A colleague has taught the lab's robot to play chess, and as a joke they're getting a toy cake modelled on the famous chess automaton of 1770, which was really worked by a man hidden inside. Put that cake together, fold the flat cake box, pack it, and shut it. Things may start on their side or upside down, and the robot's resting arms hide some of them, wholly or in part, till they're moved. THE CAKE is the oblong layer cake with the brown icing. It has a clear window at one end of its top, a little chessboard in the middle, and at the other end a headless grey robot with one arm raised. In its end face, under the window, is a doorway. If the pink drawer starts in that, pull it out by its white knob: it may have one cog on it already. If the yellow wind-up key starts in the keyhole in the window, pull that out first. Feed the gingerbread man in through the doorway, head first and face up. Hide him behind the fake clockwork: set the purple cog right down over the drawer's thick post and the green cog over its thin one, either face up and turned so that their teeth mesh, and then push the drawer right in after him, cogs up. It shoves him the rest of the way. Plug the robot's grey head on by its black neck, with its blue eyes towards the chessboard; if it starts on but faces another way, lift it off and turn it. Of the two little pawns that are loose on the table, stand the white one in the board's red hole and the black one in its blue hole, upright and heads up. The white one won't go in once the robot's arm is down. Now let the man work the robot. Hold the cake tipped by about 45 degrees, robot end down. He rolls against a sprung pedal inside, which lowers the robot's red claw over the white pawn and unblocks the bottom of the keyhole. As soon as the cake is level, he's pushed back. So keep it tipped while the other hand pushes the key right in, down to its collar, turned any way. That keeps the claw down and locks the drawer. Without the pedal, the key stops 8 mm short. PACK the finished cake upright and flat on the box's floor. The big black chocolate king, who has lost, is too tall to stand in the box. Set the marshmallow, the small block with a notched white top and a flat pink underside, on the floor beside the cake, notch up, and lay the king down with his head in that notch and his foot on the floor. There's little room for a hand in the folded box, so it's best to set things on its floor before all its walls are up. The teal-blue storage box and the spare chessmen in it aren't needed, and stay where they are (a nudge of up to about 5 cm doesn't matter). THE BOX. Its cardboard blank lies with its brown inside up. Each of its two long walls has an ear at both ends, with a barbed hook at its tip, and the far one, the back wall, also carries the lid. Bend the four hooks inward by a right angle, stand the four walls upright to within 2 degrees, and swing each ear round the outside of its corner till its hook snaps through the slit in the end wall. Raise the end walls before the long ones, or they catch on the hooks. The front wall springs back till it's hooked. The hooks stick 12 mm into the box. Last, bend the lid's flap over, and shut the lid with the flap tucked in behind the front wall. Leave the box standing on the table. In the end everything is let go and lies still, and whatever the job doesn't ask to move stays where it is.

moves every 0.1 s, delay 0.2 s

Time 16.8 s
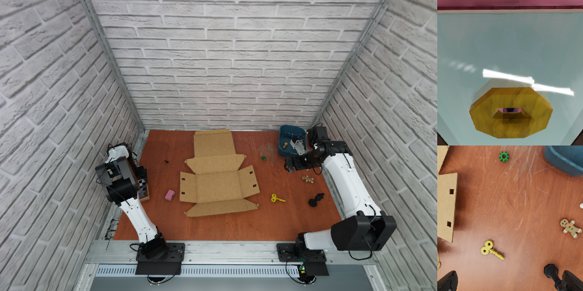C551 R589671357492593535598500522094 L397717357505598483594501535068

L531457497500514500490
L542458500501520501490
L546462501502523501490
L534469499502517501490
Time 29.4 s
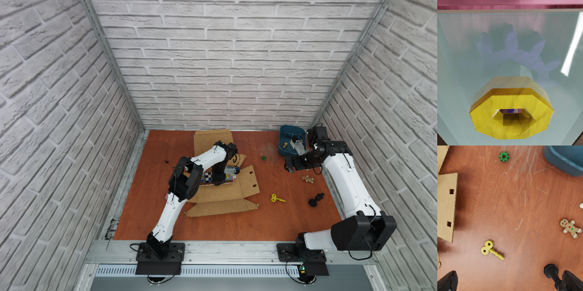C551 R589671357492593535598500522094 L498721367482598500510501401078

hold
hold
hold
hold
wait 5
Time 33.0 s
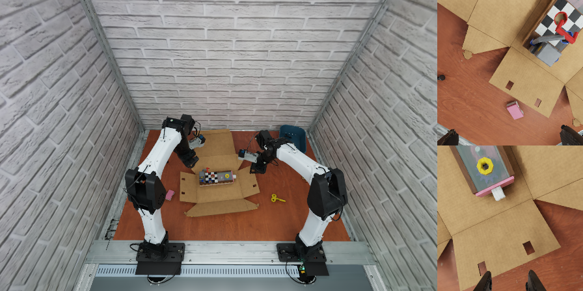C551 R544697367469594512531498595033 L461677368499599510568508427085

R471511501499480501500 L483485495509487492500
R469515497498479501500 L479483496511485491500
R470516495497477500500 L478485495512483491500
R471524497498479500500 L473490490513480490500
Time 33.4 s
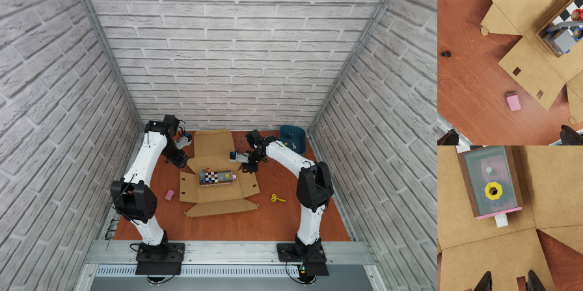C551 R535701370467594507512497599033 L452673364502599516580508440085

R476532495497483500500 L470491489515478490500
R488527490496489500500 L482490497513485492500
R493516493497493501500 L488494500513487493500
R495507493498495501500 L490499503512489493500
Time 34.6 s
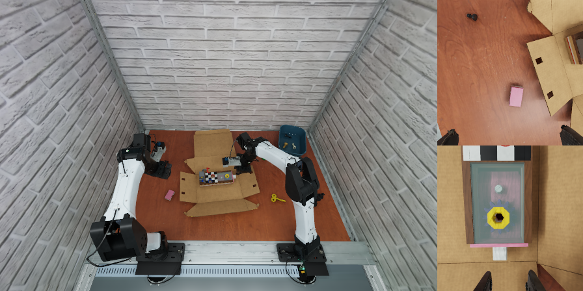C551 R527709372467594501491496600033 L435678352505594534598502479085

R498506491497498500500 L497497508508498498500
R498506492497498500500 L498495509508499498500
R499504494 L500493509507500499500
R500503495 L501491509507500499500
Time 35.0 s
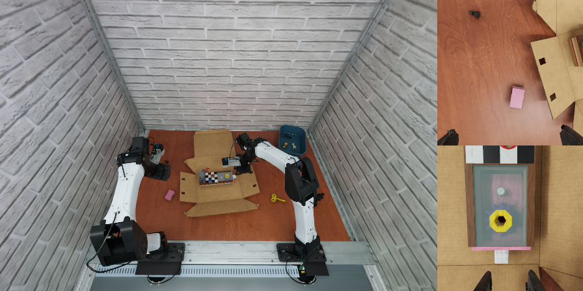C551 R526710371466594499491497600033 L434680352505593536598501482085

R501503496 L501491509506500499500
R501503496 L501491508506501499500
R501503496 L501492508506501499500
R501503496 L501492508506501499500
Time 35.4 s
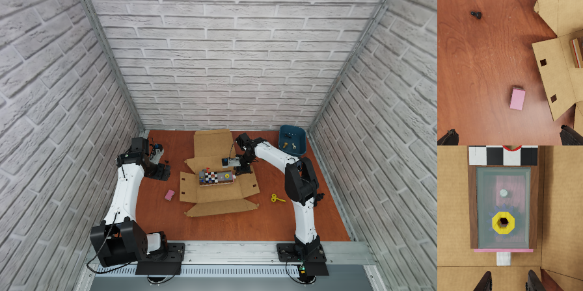C551 R526710371466594499490498599033 L434680352505593537599501483085

R501503496 L501492508506501499500
R501503496 L501492508506501500500
R501503497 L501492508506501500500
R500502497 L501492508506501500500
R500502498 L501492508506501500500
L501492507506501500500
R500502499 L501493506505501499500
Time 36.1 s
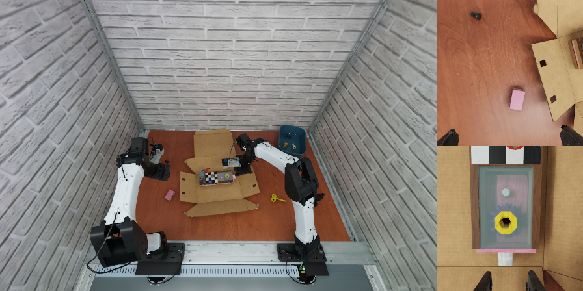C551 R526710370466594498490498599033 L434680352505593537599501483085

L501495505504501499500
L501495505503501499500
L500495505503501500500
L500495505503501500500
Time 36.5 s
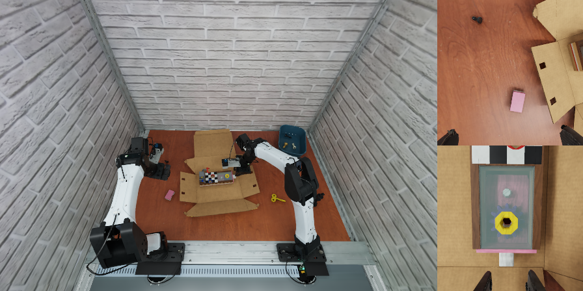C551 R526711370466594498490499599033 L434679353505592539599501483085

L500495505503501500500
L500495505503500500500
L500495505503501500500
L500495505503500500500
L500496505503501500500
L500496505503501500500
L500496505503500500500
L500496505503500499500
L500496504
R499509500 L501496504
R497527498 L500496504
R496536497499500500500 L500496504
R496529499 L500496504
R496513505 L500496504
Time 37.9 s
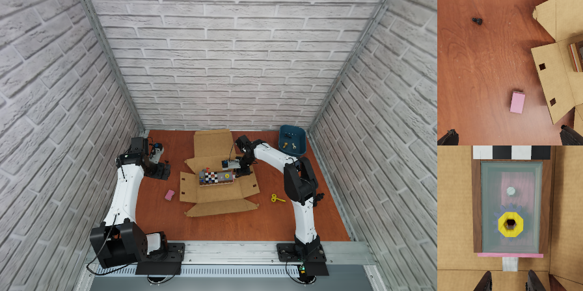C551 R526715368467594496489501599033 L434679353506592539598501483085

R496500507503502502500 L500496504
R497496506503502502500 L500496503
R498496505503502501500 L500497503
R498496504 L500497502
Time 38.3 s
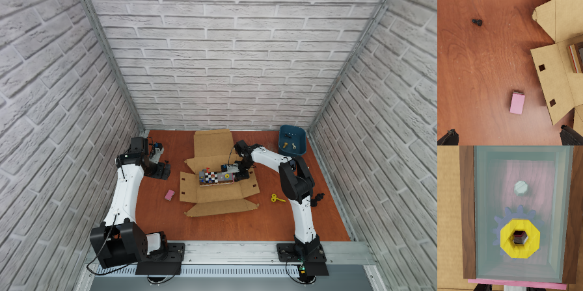C551 R526721368468595494488502599033 L434679353506591540598501483085

R499496503 L500498501
R499496503 L500498501
R500497503 L500498501
R500496503 L500498501
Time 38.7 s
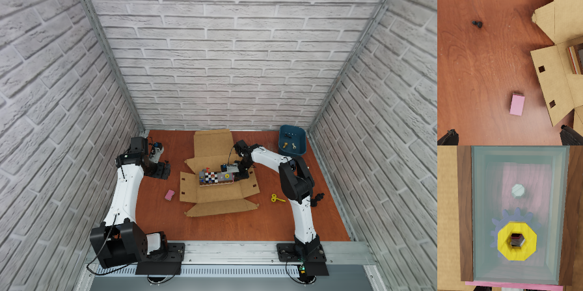C551 R525721368467594495488501599033 L435679354506591541598501483085

R500496503 L500498500
R500496503 L500498500
R500496503 L500498501
R500496503
R500496503
R500496503
R500495503
R500494503
R500494503
R500494503
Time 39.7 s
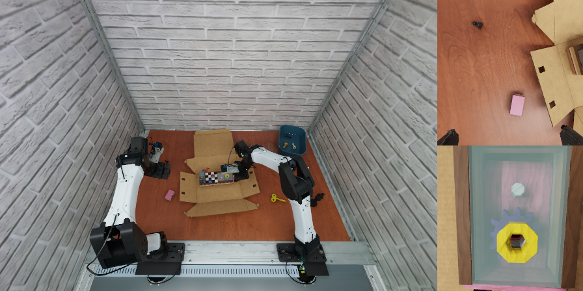C551 R525722368467594495489502599033 L435678354506591541598501483085

R500494503
R500494503
R500494503
R500494503
R500494503
R500494502
R500494503
R500495502
R500495502
R500495502
R500495502
R500495502
R500495502
R500496502
R500497501
hold
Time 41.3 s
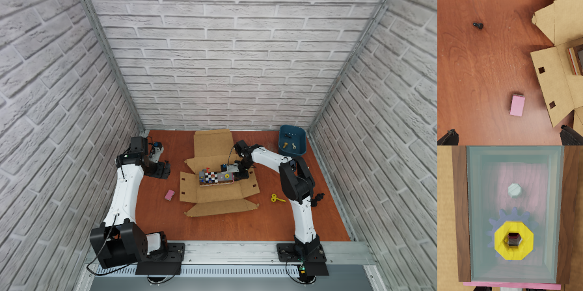C551 R525721368467594496490501599033 L435678354506591541599501483085

hold
R500500500500500501495
R500500500500500501495
R500500500500500500490
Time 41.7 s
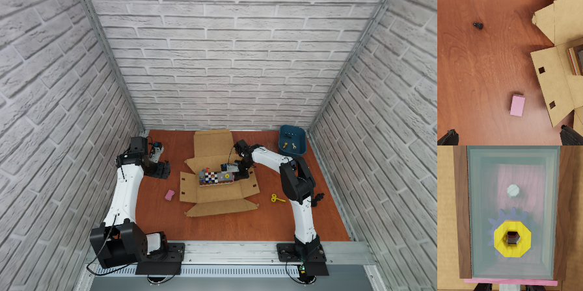C551 R525720369467594497490500599032 L435678354506591541599501483085

R500501500499500500490
R500501499499500500490
R500501499499500500490
R500501500499500500491
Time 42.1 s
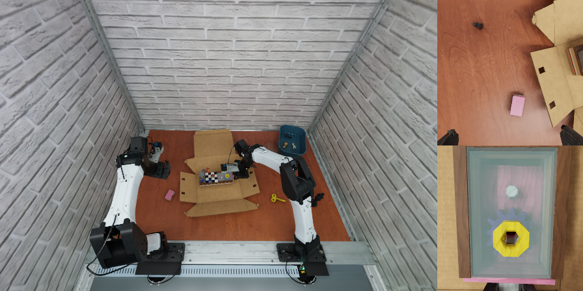C551 R525720369467594497490499599019 L435678354506591541599501483085

R500501499499499500492
R500501499499499500495
R500502499499500500495
R500501499499500500505
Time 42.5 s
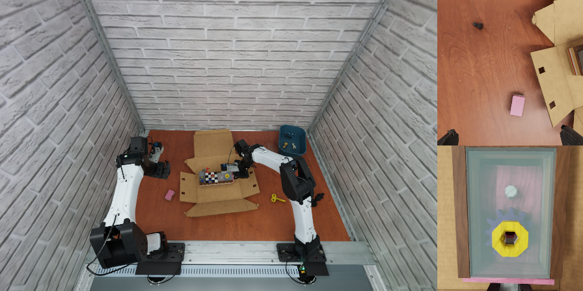C551 R525720369467594497490499599015 L435678354506591541599501483085

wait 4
R506501500499499500490
R512501501
R517501502
R521500501
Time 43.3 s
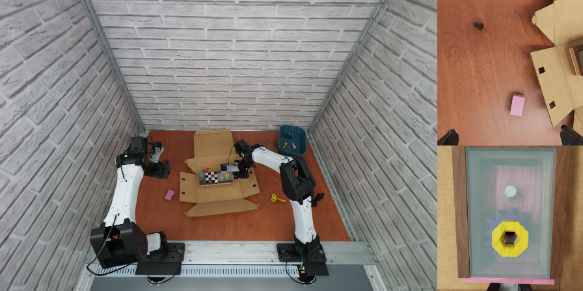C551 R525720369467594497490499599015 L435678354506591541599501483085

R523500501
R523500501
R522500501
R522500500
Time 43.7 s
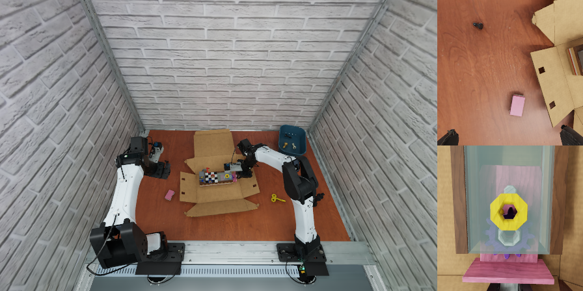C551 R530720370467594497490500600015 L435678354506591541599501483085

R522498500501498498490
R521495500501498495490
R520492500502498491490
R520490500502498488490
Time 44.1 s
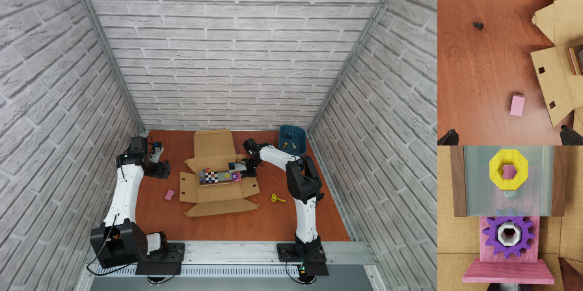C551 R536720371468595497490499600015 L435678354506591541599501483085

R522489502502499487490
R523488503501499487490
R521485502501499490490
R517482501501499492490
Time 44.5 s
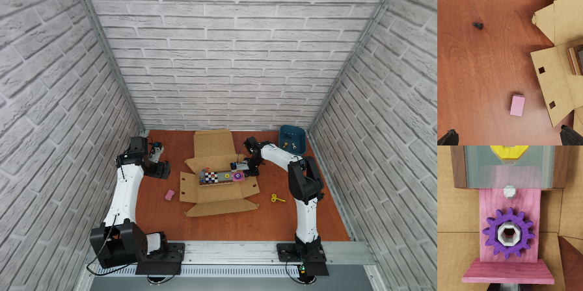C551 R540717371477597499490499599015 L435678354506591541599501483085

R513478500500499495490
R509474500500499497490
R507480500
R507488498
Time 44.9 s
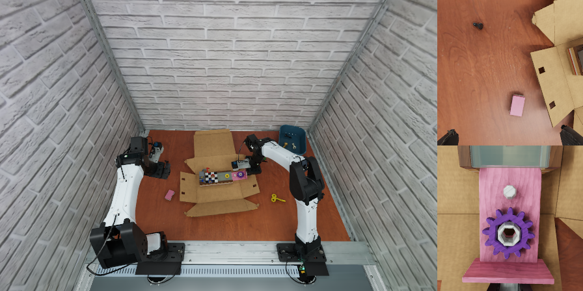C551 R543713371484599499490499599015 L435678354506591541599501483085

R506493499
R503493501
R503494502
R503495502
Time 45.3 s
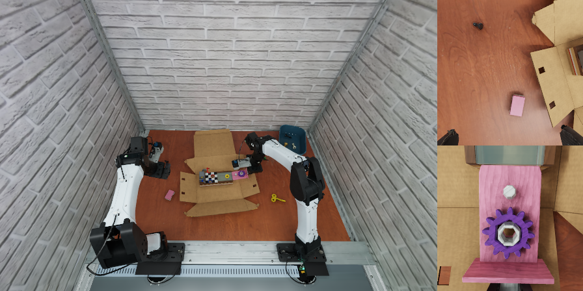C551 R544710371486599499490500599015 L435678354506591541599501483085

R503495501
R503495501
R503495501
R503495501
R503496501
R503496502
R503497502
R503497502
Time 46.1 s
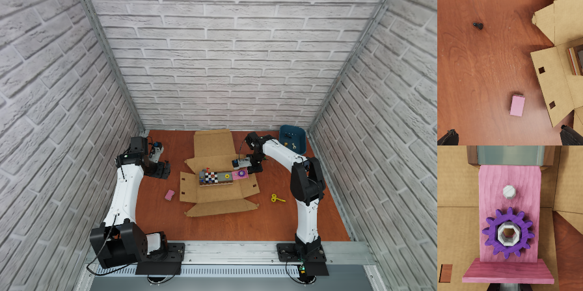C551 R544709371485599499489500599015 L435678354506591541599501483085

R503497502
R502497502
R502497502
R502497502
R502497502
R503498501
R502498501
R502498501
R502498501
R502498501
R501498501
R490493492500499503490
R478489483500499505490
R477488481500500505490
R469495474499500507490
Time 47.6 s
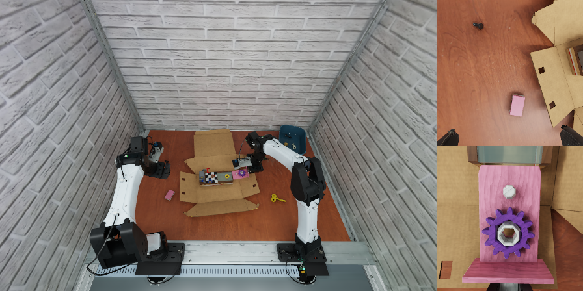C551 R544708371485599500489499599015 L435678354506591541599501483085

R465504471497501508490
R462510468497502508490
R469509477497502507490
R468510479499503508490
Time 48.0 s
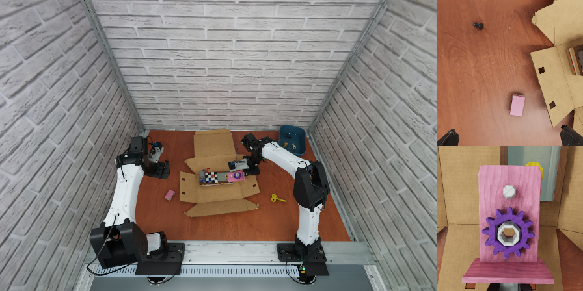C551 R536705363480598500487498599015 L435678354506591541599501483085

R468512481499503509490
R469514479499503508490
R469515482499502508490
R473515487500502507490
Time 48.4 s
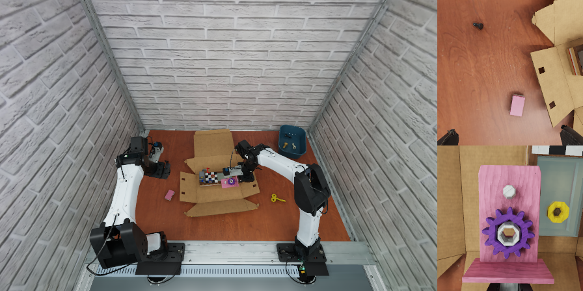C551 R528707356475597498487499599015 L435678354506591541599501483085

R477515490500503507490
R483511493500502505490
R487511495500502504490
R489511497500502504490
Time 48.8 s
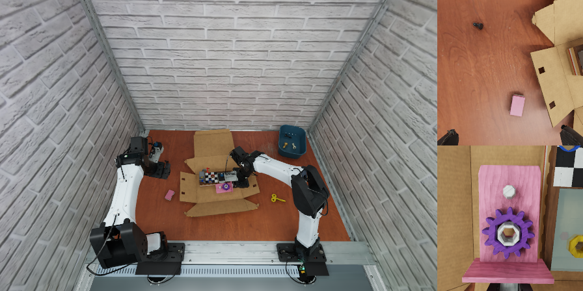C551 R522712351471596498488499599015 L435678354506591541599501483085

R491514496499501503490
R492514496
R492515496
R493517494
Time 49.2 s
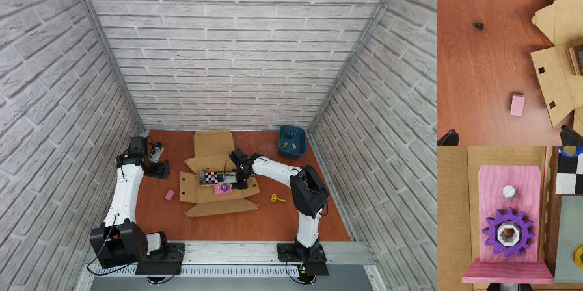C551 R521713351469595499489497599015 L435678354506591541599501483085

R493519493
R494517493
R494515494
R495515494
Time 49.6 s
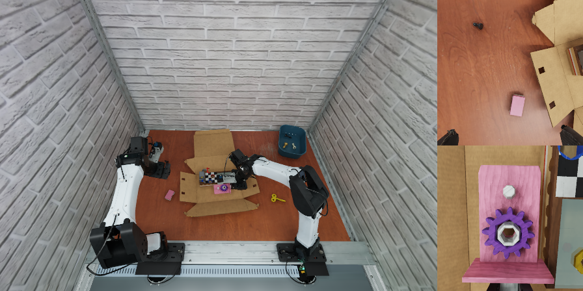C551 R520714351468595501489496599016 L435678354506591541599501483085

R496515494497500500490
R496515493497500500490
R496515493497500500490
R496515493496500500490
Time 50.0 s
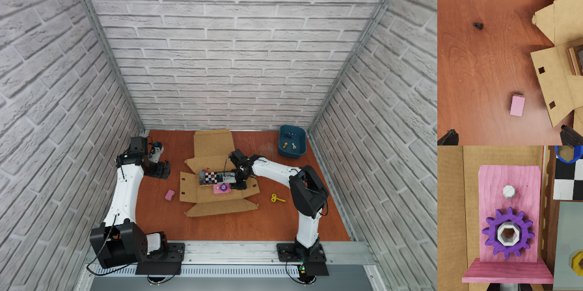C551 R519714352467594501489495599016 L435678354506591541599501483085

R496514493497500500490
R496514493497500500490
R496514493497500500490
R496514493496500500490
R496514493496500500490
R497513494497500500490
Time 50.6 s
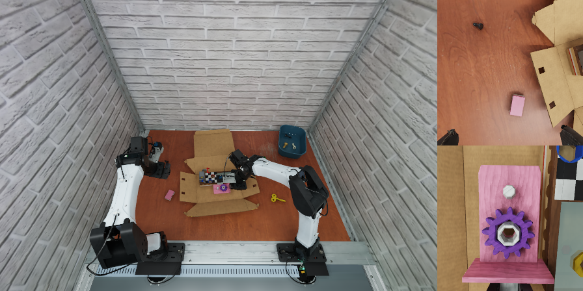C551 R519715351467594501489495599016 L435678354506591541599501483085

R498513495497501500490
R498513495497501499490
R498512496
R498511496
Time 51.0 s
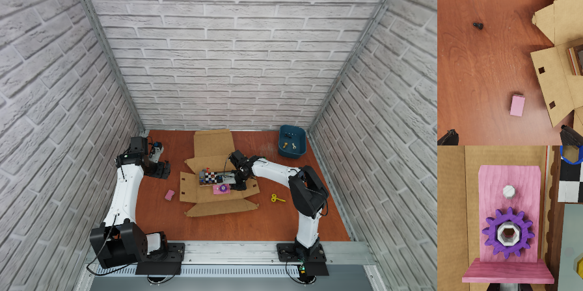C551 R519715351466594501489496599016 L435678354506591541599501483085

R498511496
R498511496
R498511496
R498511496
R498510497
R499508497
R500505498
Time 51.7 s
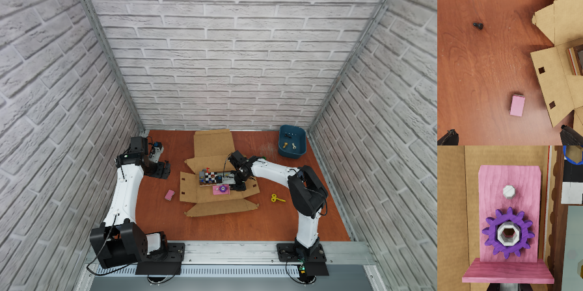C551 R518717350467594500490497599016 L435678354506591541599501483085

R500502499
hold
hold
R500506499499499501490
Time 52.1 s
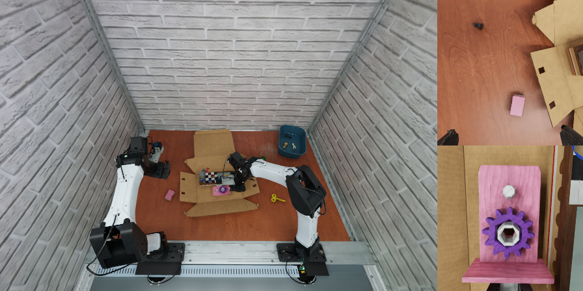C551 R518718350467595499490498599016 L435678354506591541599501483085

R500509500498499501490
R501512500
R501512501498499501490
R502511502
R502510503
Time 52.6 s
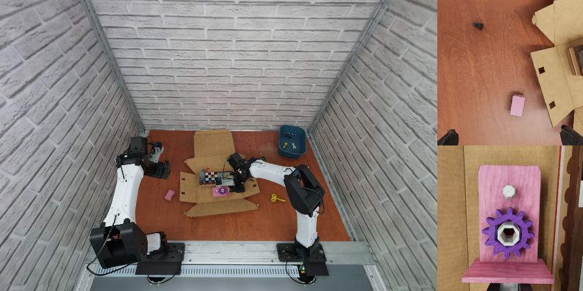C551 R518720349467594497490499599016 L435678354506591541599501483085

R502509503
R502507503
R502504503
R502503502
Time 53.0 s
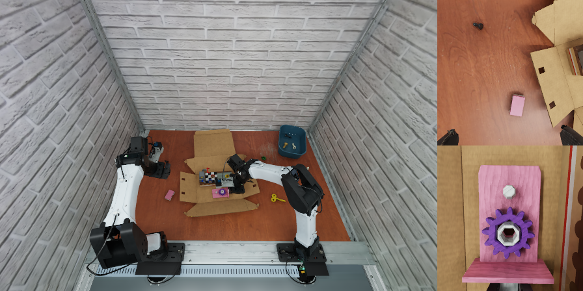C551 R518723349466594496489500599016 L435678354506591541599501483085

R503503502
R503503502
R503503502
R503503501
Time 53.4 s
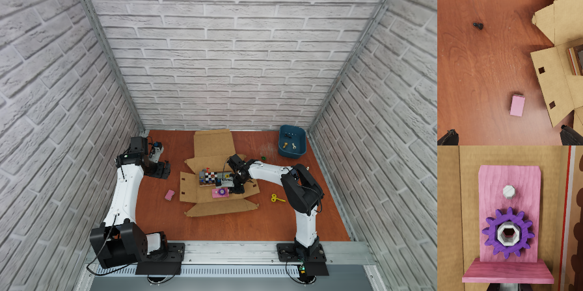C551 R517723349466594497489500599016 L435678354506591541599501483085

R503503501
R503502501
R503503501
R503502501
R503502501
R503502501
R503502501
R503503501
R503502501
R503502501
R503502501
R503502501
R503502501
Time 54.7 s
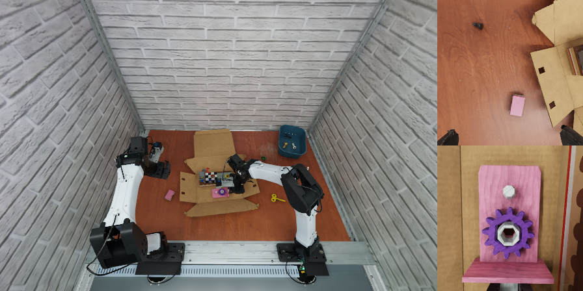C551 R517723349465594496488500599016 L435678354506591541599501483085

R503502501
R503502501
R502502500
R502502500
R502502500
R502502500500501498515
R502502500500501498515
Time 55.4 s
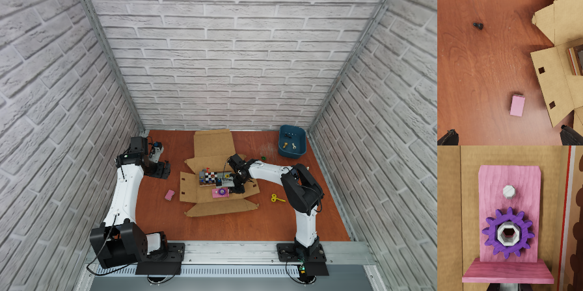C551 R517723350465594496488500599016 L435678354506591541599501483085

R502502500500501498512
hold
hold
hold
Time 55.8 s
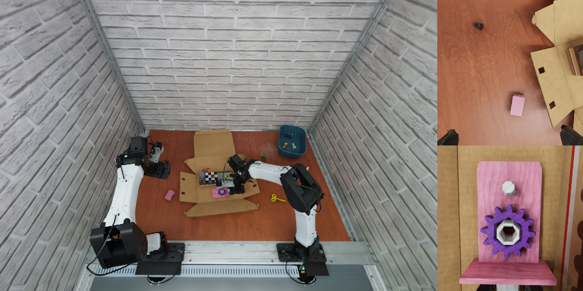C551 R518724350466594496488500599029 L435678354506591541599501483085

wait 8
R503490500
R505481501
R508473501
R509465502
R515457504502501500500
R519450507504502501500
R529452509504503500506
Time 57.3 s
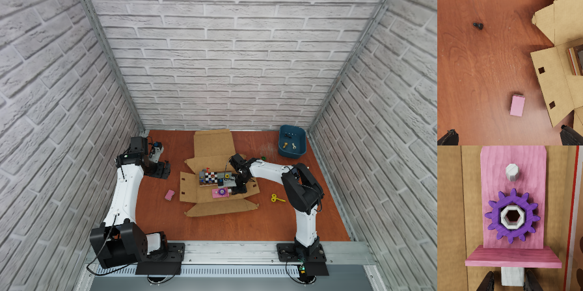C551 R521723349469595493490504599029 L435678354506591541599501483085

R536458508504504499506
R538464506503504498500
R540470505503503497505
R541474502502503496505
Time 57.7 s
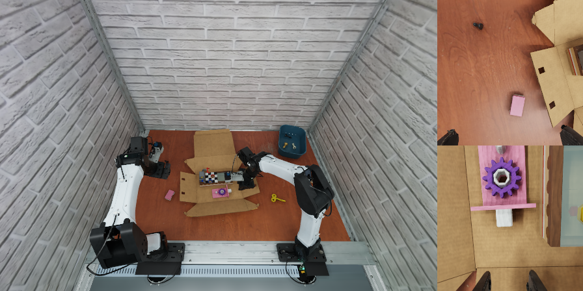C551 R531713352469595496496503600034 L435678354506591541599501483085

R543476501502503496500
R532480498501501497500
R533481498501501497506
R535482499502502496506
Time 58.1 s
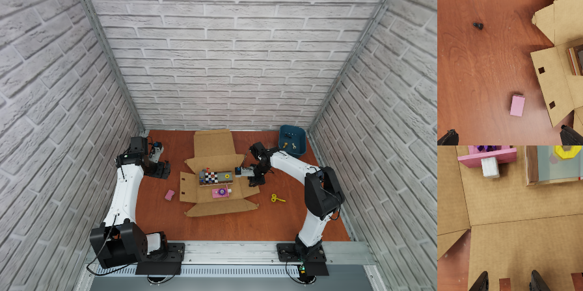C551 R545709355473596498502503600039 L435678354506591541599501483085

R541481500502503496500
R532481499502502497500
R533482499502502497500
R535483499502501496500
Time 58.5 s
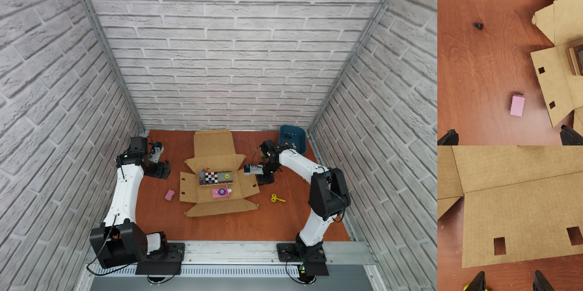C551 R556707357476597498508504600044 L435678354506591541599501483085

R540482501502502496500
R532482500503502496500
R532482501503501496500
R534481502503501496500
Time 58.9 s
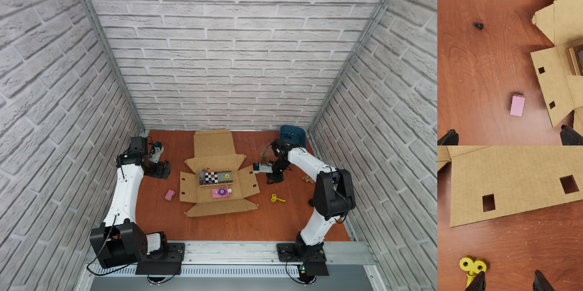C551 R568707358479598498513505599044 L435678354506591541599501483085

R540481504503502496500
R532481505504502496500
R531482505503501496500
R532484504503501496500
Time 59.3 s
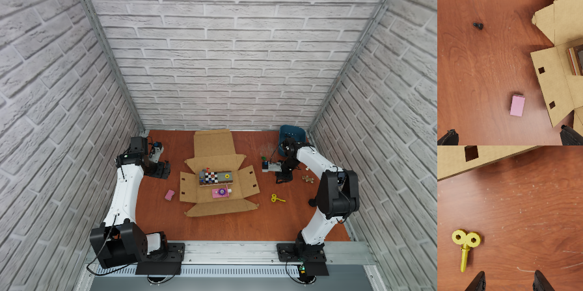C551 R580706359483598498519505598044 L435678354506591541599501483085

R539485505502502495500
R533487504502502496500
R532490504501502495500
R534493504500502495500
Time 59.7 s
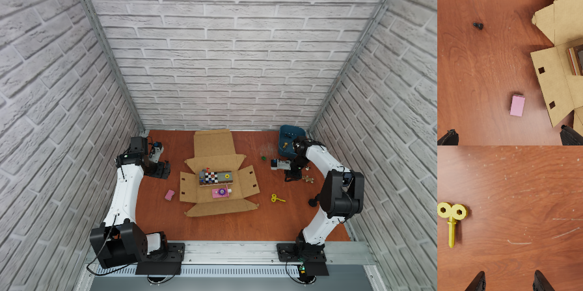C551 R592704360486599501524502597044 L435678354506591541599501483085

R539494505499502495500
R532493504499502496500
R531493504500501496500
R533494503500502496500
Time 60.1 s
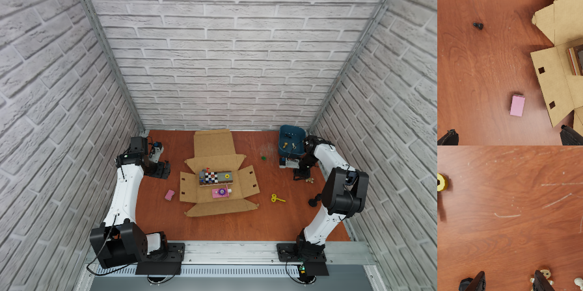C551 R606705362490600502530501595044 L435678354506591541599501483085

R539495505500503495500
R532495503500502495500
R532496504499502495500
R533498505499502495500
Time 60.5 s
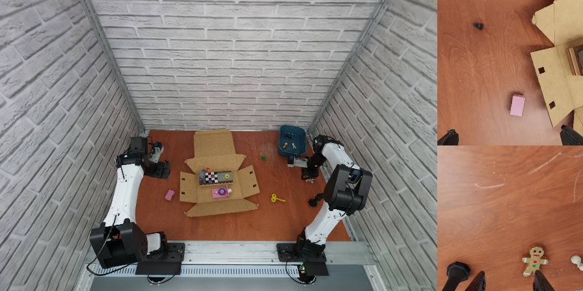C551 R615705363493600502534501594044 L435678354506591541599501483085

R537499508500502495500
R536502504500503495500
R530502504500502495500
R523501506501500496500
